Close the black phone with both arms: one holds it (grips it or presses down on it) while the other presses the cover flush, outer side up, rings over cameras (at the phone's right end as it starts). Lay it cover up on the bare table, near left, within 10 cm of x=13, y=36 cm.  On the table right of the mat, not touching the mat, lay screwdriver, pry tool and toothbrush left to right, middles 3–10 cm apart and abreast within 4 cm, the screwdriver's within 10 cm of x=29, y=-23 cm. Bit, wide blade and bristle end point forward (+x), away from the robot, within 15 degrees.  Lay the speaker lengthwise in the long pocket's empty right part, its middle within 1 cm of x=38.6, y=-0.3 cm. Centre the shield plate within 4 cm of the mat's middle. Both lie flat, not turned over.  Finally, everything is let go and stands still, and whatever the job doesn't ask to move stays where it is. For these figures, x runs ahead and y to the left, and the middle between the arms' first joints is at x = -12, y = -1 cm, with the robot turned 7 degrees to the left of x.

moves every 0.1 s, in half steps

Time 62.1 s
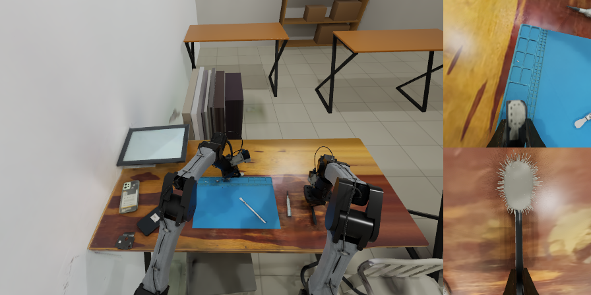C546 R587702356500600501599500489007 L514692390562578509521495402020

R512512495 L529500505513538489490
R512510495 L523500506511528491490
R512508497 L517498506509522491490
R512506495 L515496505507518493490
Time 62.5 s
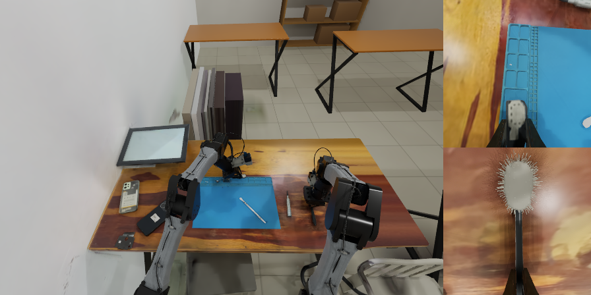C546 R587704356500600501599500489007 L516695390564577501505497400020

R512506495 L515496505507514491490
R512508495 L513500505507510491490
R512508497 L511502505505506493490
R512506495 L508500503503504494490
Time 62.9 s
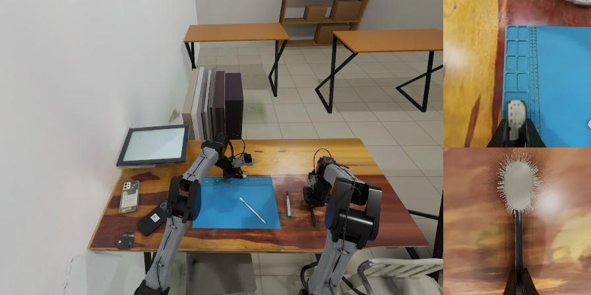C546 R587705356500600501599500489007 L517696391565576500502499400020

R512504495 L506500501501504494490
R512502497 L506502499
R512502497 L506502499
R512502497 L504502500
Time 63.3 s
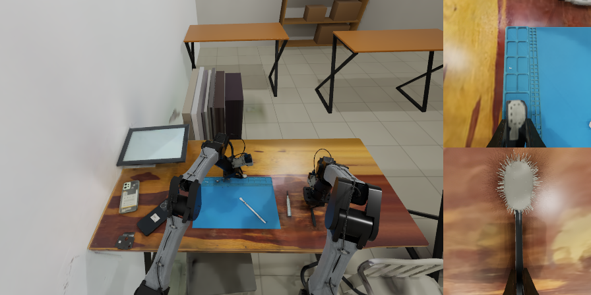C546 R587705356500600501599500489007 L518696391565576500501500400020

R512502497 L504502500
R508502497
R506502497
R504502498
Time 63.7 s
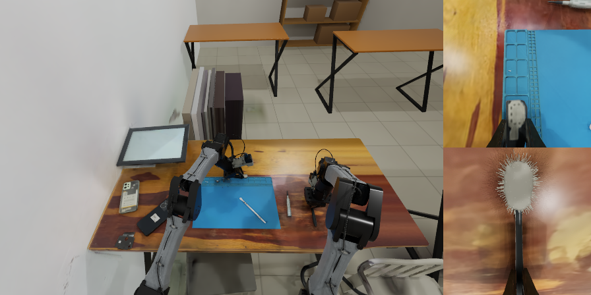C546 R588705356500600501599500488007 L518696391567575500500500400020

R504502498
hold
hold
L496506500498502502490
L494510501500506502490
